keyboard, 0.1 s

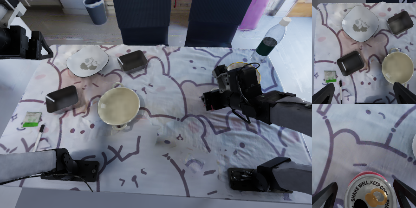R 220 547 322, -17 78 60, 96 0 28, 92. L -348 309 323, 4 89 46, 100 -2 -5, 92. Camera 617, -2 89 46, 100 3 0

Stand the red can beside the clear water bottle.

R> r1 w1 x4
